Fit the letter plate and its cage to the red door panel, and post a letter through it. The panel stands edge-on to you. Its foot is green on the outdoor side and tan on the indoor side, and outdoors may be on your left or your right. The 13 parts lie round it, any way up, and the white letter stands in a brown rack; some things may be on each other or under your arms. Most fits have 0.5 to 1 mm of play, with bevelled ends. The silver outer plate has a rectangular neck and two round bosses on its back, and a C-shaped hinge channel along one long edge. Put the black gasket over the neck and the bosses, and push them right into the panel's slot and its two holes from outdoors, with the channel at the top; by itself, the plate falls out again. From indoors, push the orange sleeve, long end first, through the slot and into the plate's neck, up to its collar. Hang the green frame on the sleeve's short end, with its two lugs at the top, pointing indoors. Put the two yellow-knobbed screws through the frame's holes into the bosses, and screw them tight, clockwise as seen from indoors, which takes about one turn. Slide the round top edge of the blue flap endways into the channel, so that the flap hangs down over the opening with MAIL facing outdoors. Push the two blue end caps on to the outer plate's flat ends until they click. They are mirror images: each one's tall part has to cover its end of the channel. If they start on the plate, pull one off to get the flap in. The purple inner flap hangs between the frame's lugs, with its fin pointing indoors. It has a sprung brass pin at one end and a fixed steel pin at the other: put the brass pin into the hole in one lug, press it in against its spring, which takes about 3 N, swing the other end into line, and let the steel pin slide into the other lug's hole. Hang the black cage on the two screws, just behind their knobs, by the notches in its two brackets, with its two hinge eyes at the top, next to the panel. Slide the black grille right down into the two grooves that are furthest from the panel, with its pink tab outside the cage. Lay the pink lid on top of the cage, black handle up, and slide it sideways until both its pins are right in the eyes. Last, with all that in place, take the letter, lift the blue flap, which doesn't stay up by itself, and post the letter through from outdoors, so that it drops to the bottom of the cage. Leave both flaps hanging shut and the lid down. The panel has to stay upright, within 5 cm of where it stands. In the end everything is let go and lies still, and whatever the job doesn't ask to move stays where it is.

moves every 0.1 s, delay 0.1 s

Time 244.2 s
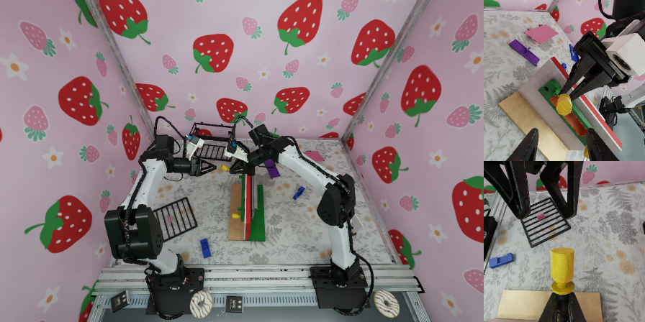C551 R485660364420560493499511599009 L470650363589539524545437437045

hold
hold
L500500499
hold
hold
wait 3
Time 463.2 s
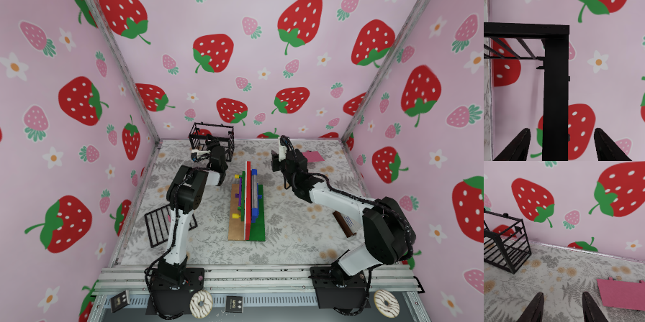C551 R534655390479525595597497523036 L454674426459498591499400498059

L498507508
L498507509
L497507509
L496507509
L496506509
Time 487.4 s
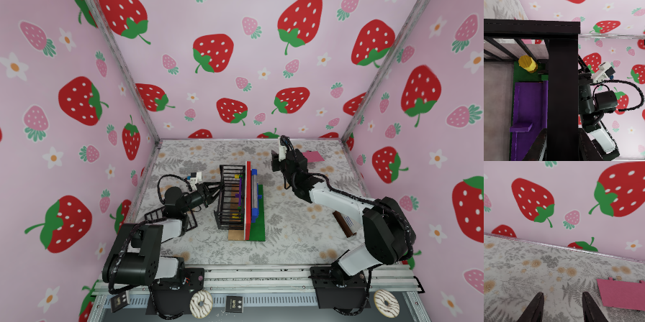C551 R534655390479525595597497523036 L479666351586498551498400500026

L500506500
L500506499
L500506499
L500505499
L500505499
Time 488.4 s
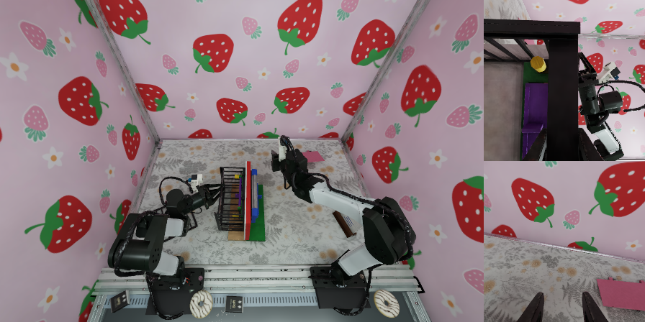C551 R534655390479525595597497523036 L479670351586498551498400500026

L500505500
L500505500
L500505500
L500504500
L500504500
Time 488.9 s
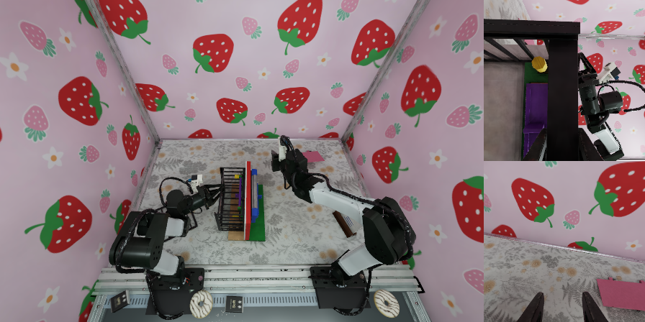C551 R534655390479525595597497523036 L479670351586498552498400500026

L500505500
L500505500
L500505500
L500504500
L500505500
L500501498501502501540
L500498496503503501540
L500499496503503501533
L499501497
L499502498
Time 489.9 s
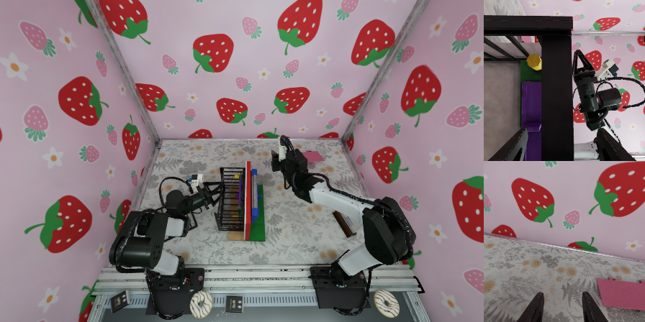C551 R534655390479525595597497523036 L479669351587496550497400497065

L499504499
L494505497
L490505495
L486506492
L483504491
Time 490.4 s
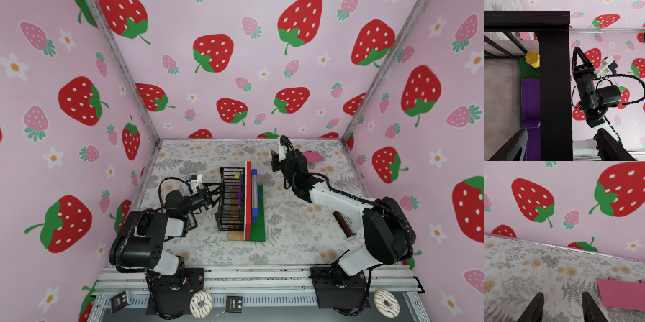C551 R534655390479525595597497523036 L478669349587496549498400497065

L485502491
L488502491
L490502492
L490503493
L490503493
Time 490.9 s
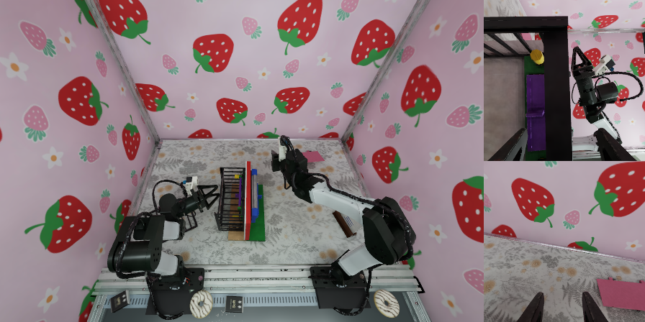C551 R534655390479525595597497523036 L474669347587496549498400495065

L490503493
L492504494497501500500
L494503496497501500500
L496504497497501500500
L497504498497500500500
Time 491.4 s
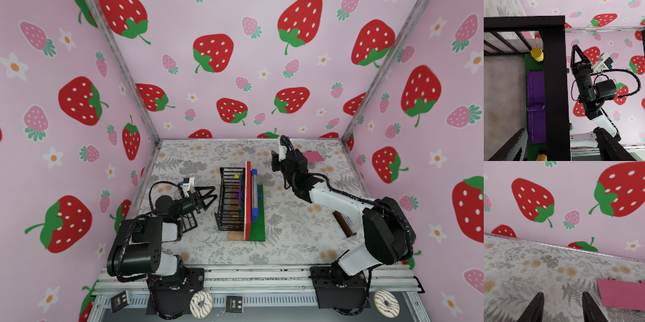C551 R534655390479525595597497523036 L471669345587496548498400494065

L497504499497500500500
L497504499497499500500
L496505500496499500500
L496505500496499500500
L496506500496499500500
L496506500496499500500
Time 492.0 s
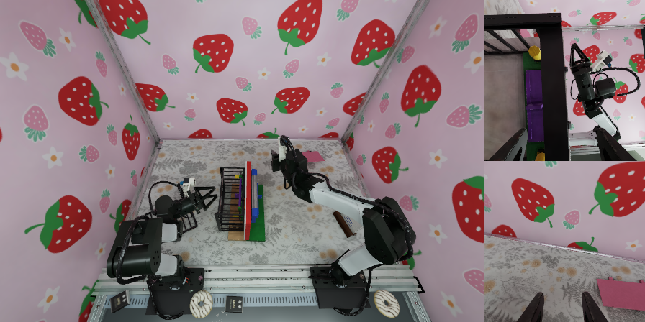C551 R534655390479525595597497523036 L472668345588496548498400493065

L496506500496499500500
L496506500496499500500
L496506500496499500500
L496506500496499500500
L497506500496500500500
L499505500496500500500
L500504500
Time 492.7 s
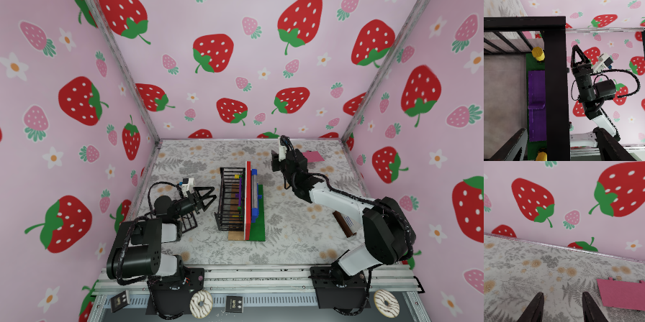C551 R534655390479525595597497523036 L471669345587496549498400496065

L500503500
L500502500
hold
hold
L497501509499498501500
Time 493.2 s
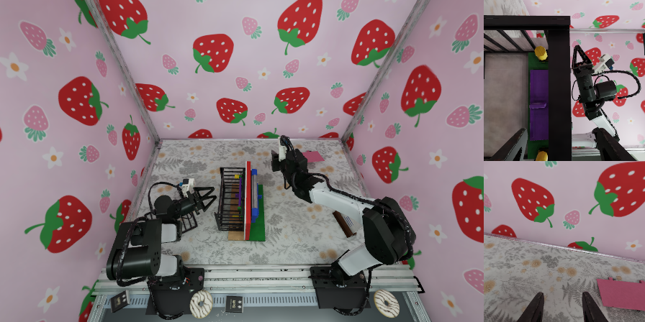C551 R534655390479525595597497523036 L471670345587497549498400497065

L493501518498495502500
L487500532497491504500
L482498543497488506500
L481499543496487506500
L478503542494485508500
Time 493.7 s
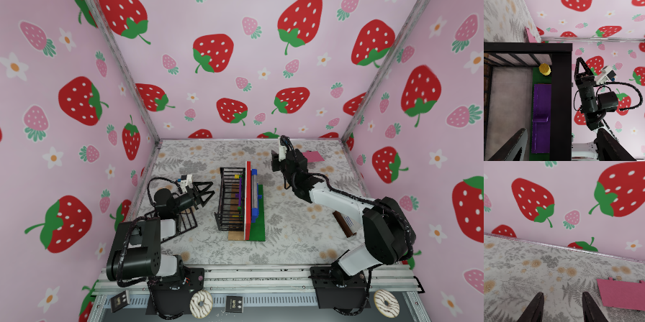C551 R534655390479525595597497523036 L468669353584501554501400500065

L475507542491484510500
L476507538492486510500
L473509537491485513500
L470514535488485515500
L466518532486485518500
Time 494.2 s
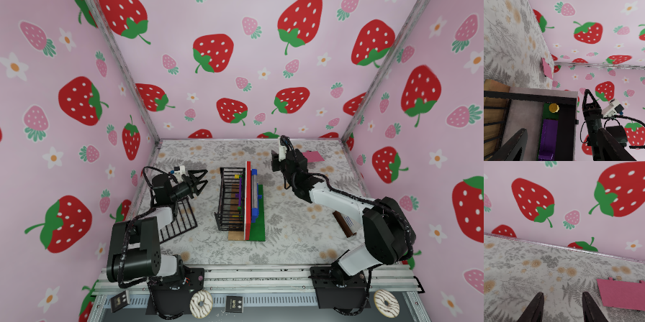C551 R534655390479525595597497523036 L459670367573515567511401510065

L464520527485486520500
L465528517482488521500
L466533510480490521500
L467534503478492522500
L467533498478494522500
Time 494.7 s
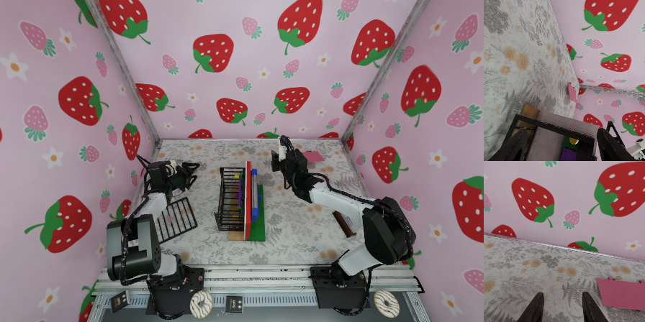C551 R534655390479525595597497523036 L447675375555541573530409529065

L468532491478497522500
L469532486478499522500
L470532480477502521500
L472530477476504520500
L473527473476505519500
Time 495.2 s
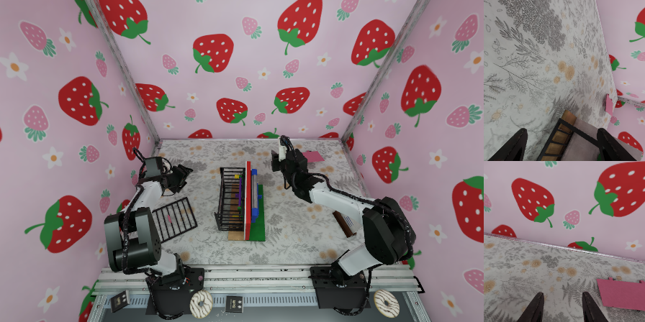C551 R534655390479525595597497523036 L436684373538569561549429550065

L474526469476507519500
L476524465475509517500
L476523463474510516500
L478520461474512515500
L479518458474513514500
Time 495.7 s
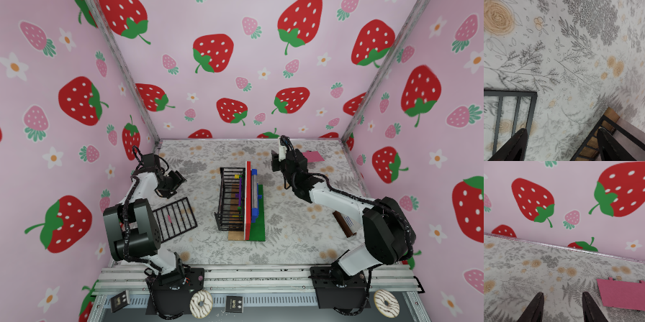C551 R534655390479525595597497523036 L427692364526589538566455560065

L480515456473514512500
L480513455473515511500
L481511454473516509500
L483509454473516507500
L488505463478512505500
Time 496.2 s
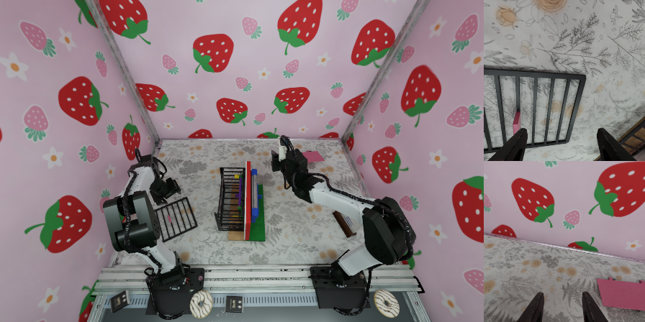C551 R534655390479525595597497523036 L420696351517598510580481556065

L491505466480511504500
L493505468482510503500
L493505470482509502500
L494504475485507501500
L496505481488505501500
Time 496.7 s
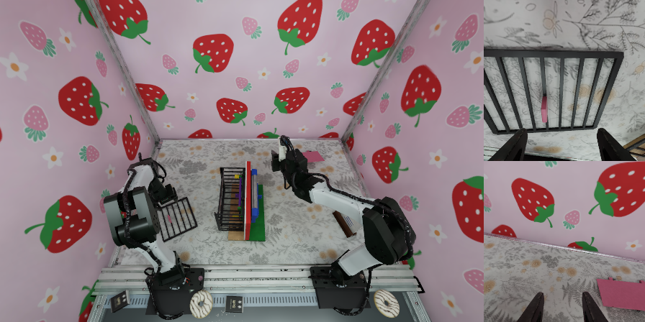C551 R534655390479525595597497523036 L417699343512599491588493548065

L498506485491503500500
L499508486492501500500
L500511486492501500500
L501514485492500500500
L501515486492500499500
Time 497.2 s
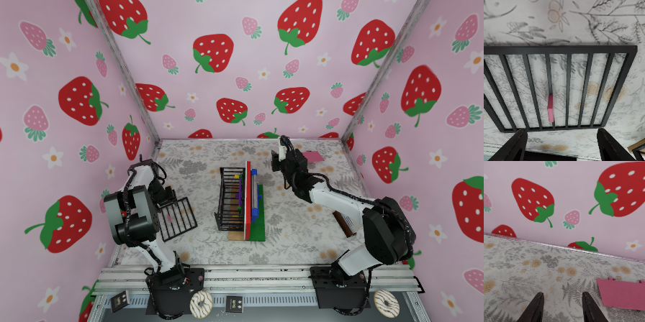C551 R534655390479525595597497523036 L416700341511599488589495545065

L501512487492500499500
L501509489493500500500
L501506489493500500500
L501505488493500500500
L501505488493500499500
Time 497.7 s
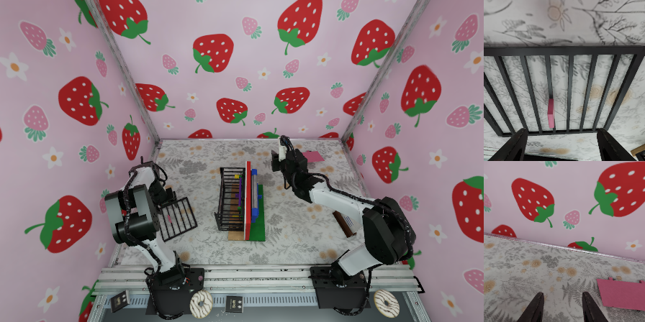C551 R534655390479525595597497523036 L416702341511599488589496545065

L501505488493500499500
L501505488493500499500
L501504487493500499500
L501504487492500499500
L502504488493500499500
L502503488493500499500
L502502489493500500500
L502502489493500500500
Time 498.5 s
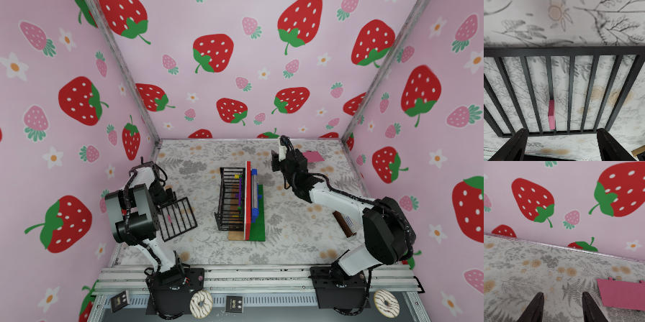C551 R534655390479525595597497523036 L416703341511599487589496545065

L502502489493500499500
L502502489494499499500
L502502489494500499500
L502502489494500499500
L502502489494500499500
L502502489494499499500
L502502489494499499500
L502502490494499499500
L502502490494500499500
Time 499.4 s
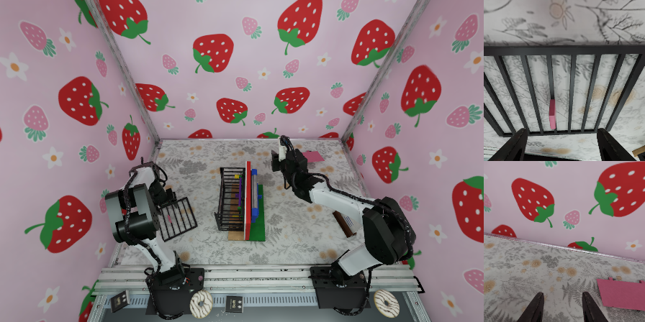C551 R534655390479525595597497523036 L416703340511598486589496545065

L502502490495500499500
L502501491495499500500
L502501491495499500500
L501500492496499500500
L502500492496500500500
L502497492498500501500
L502493491501500503500
L501487491508500507500
